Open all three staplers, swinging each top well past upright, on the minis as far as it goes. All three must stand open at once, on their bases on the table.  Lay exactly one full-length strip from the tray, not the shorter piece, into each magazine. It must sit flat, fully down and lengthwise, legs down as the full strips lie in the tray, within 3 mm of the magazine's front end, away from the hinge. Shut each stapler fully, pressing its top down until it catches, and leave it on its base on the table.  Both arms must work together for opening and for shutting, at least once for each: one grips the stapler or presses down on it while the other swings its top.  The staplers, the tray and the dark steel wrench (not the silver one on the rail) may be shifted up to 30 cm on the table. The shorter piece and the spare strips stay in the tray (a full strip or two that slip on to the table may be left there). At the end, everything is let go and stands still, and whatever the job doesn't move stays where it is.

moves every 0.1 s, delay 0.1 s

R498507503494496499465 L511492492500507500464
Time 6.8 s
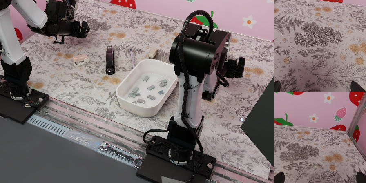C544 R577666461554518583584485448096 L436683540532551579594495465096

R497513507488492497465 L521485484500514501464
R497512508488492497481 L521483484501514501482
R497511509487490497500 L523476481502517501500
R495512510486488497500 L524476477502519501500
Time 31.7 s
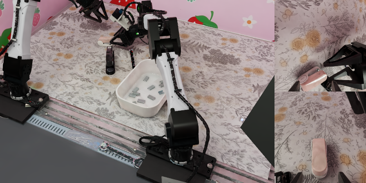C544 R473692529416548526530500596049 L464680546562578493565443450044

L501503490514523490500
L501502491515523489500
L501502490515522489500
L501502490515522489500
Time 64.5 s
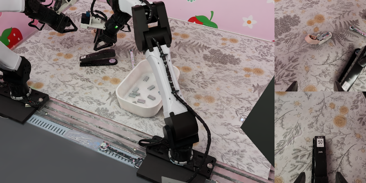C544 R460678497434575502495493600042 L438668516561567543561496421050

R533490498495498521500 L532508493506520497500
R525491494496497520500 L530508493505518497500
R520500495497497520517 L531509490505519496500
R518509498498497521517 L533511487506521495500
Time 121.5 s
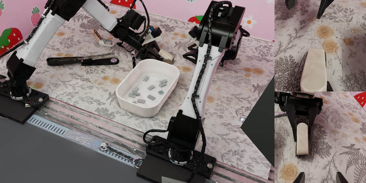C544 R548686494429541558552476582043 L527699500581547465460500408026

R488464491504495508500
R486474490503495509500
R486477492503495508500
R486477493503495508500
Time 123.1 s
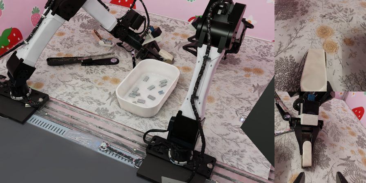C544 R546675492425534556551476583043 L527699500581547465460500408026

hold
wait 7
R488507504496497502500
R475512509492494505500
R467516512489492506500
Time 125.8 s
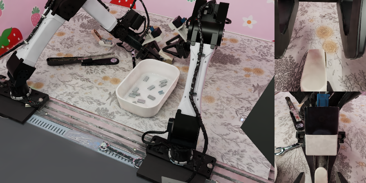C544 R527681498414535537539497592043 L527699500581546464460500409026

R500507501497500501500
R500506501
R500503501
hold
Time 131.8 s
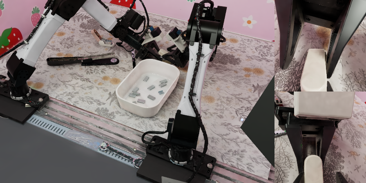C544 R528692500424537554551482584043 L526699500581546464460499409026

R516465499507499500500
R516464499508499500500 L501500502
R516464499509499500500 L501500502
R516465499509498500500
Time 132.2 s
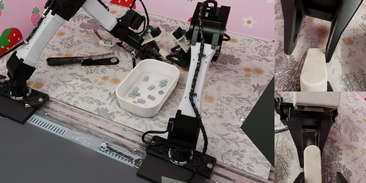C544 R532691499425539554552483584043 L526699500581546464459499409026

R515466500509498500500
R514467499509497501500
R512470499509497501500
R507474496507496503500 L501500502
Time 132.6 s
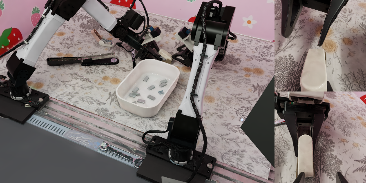C544 R539690499428540557553479582043 L526699500581546463459499409026

R496482491504494505500 L502500504
R491485490502494506500 L502500504
R490487490502494507500 L502500504
R491489490501494508500 L502500504
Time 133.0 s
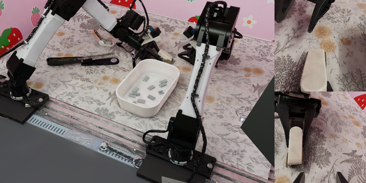C544 R543689499430540559552473581043 L526699499581546463459499409026

R489488491501494508500 L502500504
R487488492501494509500 L501500504
R485488492500494509500 L501500504
R484488492500494510500 L501500504
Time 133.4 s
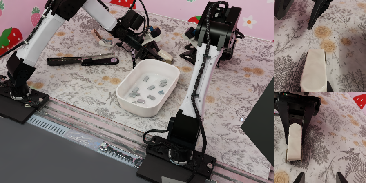C544 R545689498430540559552472581043 L526699499581546463459499409026

R488483489500494510500 L501500504
R492478485500494510500 L500500504
R495469484500495509500 L500500503
R496461484501495509500 L500500503
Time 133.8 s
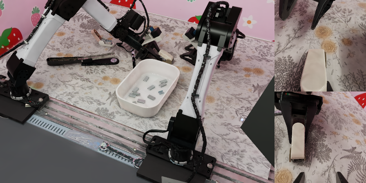C544 R546689497430541558552474581043 L526699499581546463459500409026

R494453485503495509500 L500499502
R493445487505494508500 L500499502
R491450490505494508500
R489459492505494509500
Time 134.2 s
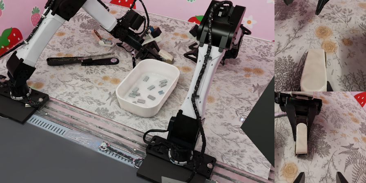C544 R549684494430542557552475582043 L526699499581546464459500409026

R486469491504495509500
R485474492503495510500
R485473493504496509500
R485473493504496509500
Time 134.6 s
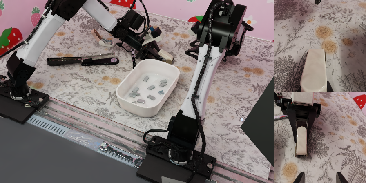C544 R549682494429542557551475582043 L526699500581546464459500409026

R487475494504496508500
R488482495503496508500
R491492496501497507500
R494498497500498505500
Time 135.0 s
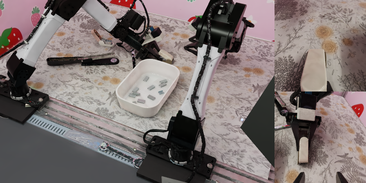C544 R547675493426536557551474582043 L526699500581546464459500409026

R497501498
R498502499
R500503500
R500503500
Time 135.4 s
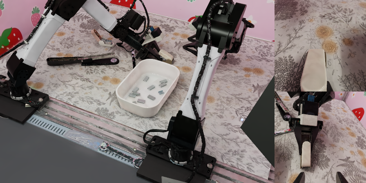C544 R546674492424533556550476583043 L526699500581546464460500409026

R500503501
R500503501
R500503501
R500503501
R500503501
R500503501
R500503501
R500503500
R500503500
R500503500
R500503500
R487508505495497502500
R475513510491494504500
R464518513488492505500
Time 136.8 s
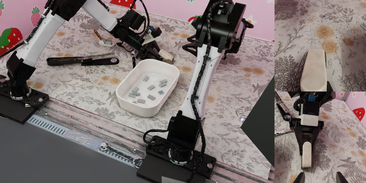C544 R544676493423534554550478584043 L527699500581547464460500408026

R461518513487492505500
R468515510488494504500
R476517510492498502500
R483518510496501500500
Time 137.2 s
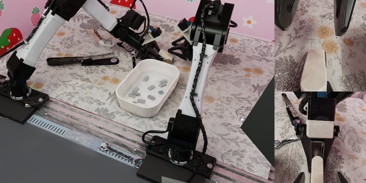C544 R530683497416534541541492591043 L527699500581547464460500408026

R487518509499502498500
R493520508505506495500
R498520509510509493500
R503514509510509493500
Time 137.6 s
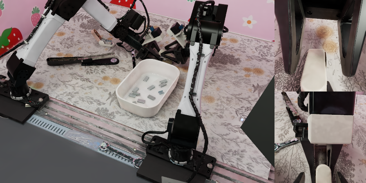C544 R525689497416535542542493590043 L527699500581547464460500409026

R505498512513510492500
R504492511514510493500
R504491510511508493500
R505490510507506495500
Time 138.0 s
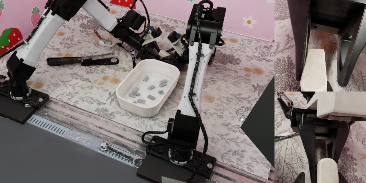C544 R525693496421534551548483586043 L527699499581547463459499409026

R505490509504504496500 L500500502
R505490508504504496500
R504489507504503496500
R504489507505502497500
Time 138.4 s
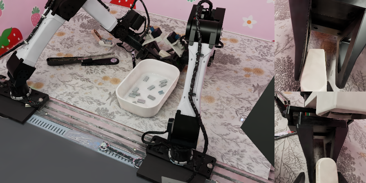C544 R525694497423534553550481585043 L527699499581547464459499409026

R503488507505502497500
R503489506504501498500
R502493503503501499500
R501497501
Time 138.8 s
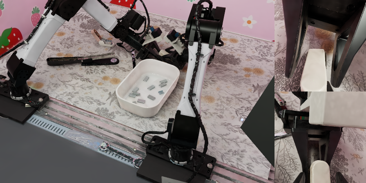C544 R526691499424534556551477583043 L527699499581547464459500409026

hold
hold
R501501502
R503500505
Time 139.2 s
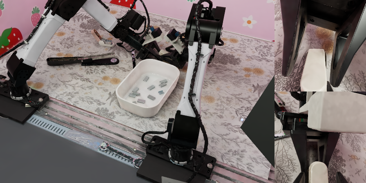C544 R526691499425534556551476583043 L527699500581547465460500408026

R504500507
R505499510
R506501511
R505504508
R505506506 L500500497
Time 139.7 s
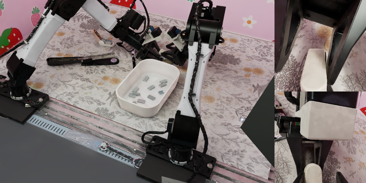C544 R527689501425533557551475582043 L527699501581547465461501408026

R504508504 L500500495
R503508504 L501500495
R503508504 L500500495
R503508504 L500500496
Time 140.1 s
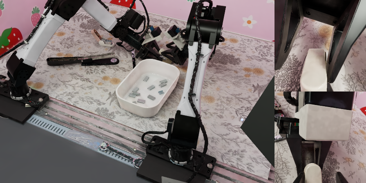C544 R527688501425534556551476583043 L526699501581547466461501408026

R503508503 L500500497
R503506502 L500500497
R503505502 L500500496
R503504501 L500500496
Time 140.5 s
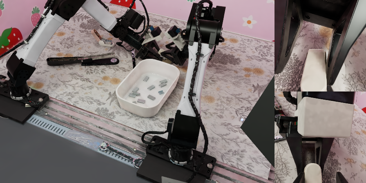C544 R526689502423533555550477583043 L526699501582547466461501408026

R503504501 L500500496
R503503501 L500500496
R503503501 L500500497
R503502501 L500500497
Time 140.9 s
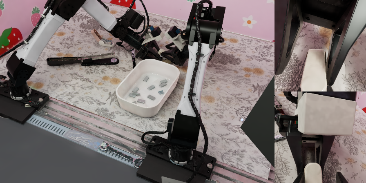C544 R526690502423533555550477584043 L526699501582547466461501408026

R503502501 L500500497
R503502501 L500500497
R503502501 L500500497
R503501501 L500500497
R502501501 L500500497
R502501501 L500500497
R502501501 L500500497
R502501501 L500500497
R503495500 L500500498
R505489500 L500500498
R507485499 L500500498
R508479499 L500500498
R510475499
R512471500504500499500
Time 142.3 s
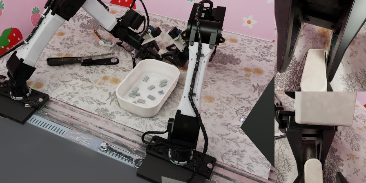C544 R527691501424535554551481584043 L526699500581547465460500408026

R513469500505500498500
R514468501506499498500 L499500503
R513467502507499499500 L499500503
R513466502508499499500 L499501503
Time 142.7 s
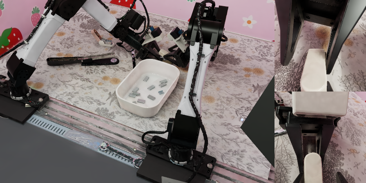C544 R529691499424537553551483584043 L527699500581546464459500409026

R513466502508499500500 L499501503
R512466503508499500500 L499501504
R509466504509499500500 L499502504
R507467505509499500500 L499502503
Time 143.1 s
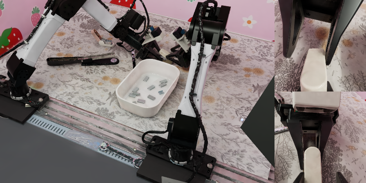C544 R531691498424538553551484585043 L527698500581546464459500409027

R506466505509499500500 L499502503
R506466505509499500500 L499502503
R506467505509499500500 L499502503
R504468506509499500500 L498502503
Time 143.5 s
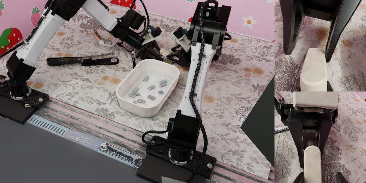C544 R532690498425538553551483584043 L527698500581546464459500409027

R500473505508499501500 L498503501
R496481504506498501500 L499503498
R490493499501497503500
R485510492495496505500 L502500502
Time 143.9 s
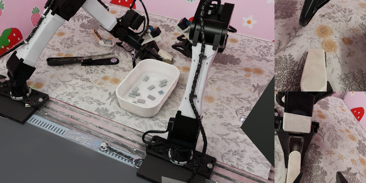C544 R537678503428534560551468580043 L526699500581546463459498409026

R486517489492497506500 L501500504
R488518489492497505500 L501500504
R489518490492498505500 L501499504
R492517492493499503500 L501500503
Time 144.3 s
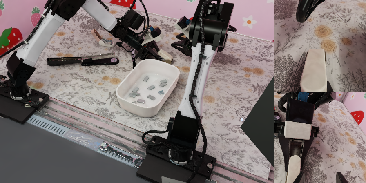C544 R536679502426533559551470581043 L526699499581546463459499409026

R496514494495499502500 L501500503
R499508497497500501500 L501500503
R501503500 L501500503
L501500503
